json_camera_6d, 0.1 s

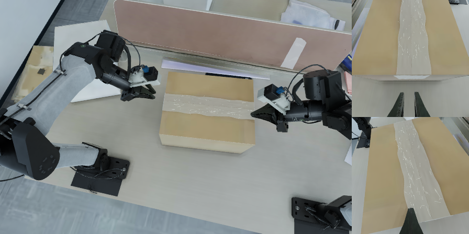R 250 -8 611, -76 7 65, 30 -85 44, 0. L -80 -75 639, 73 34 60, -12 92 -37, 17. Camera 749, 0 -36 -93
{"right": {"position": [0.250, -0.008, 0.611], "rotation": [-0.581, -0.526, -0.621, 0.300, -0.848, 0.437], "gripper": 0.000}, "left": {"position": [-0.080, -0.075, 0.639], "rotation": [0.678, -0.201, -0.707, -0.117, 0.920, -0.374], "gripper": 0.017}}

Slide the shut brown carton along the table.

{"right": {"position": [0.250, -0.008, 0.611], "rotation": [-0.580, -0.526, -0.622, 0.300, -0.848, 0.437], "gripper": 0.000}, "left": {"position": [-0.073, -0.067, 0.645], "rotation": [0.666, -0.182, -0.724, -0.134, 0.925, -0.356], "gripper": 0.059}}
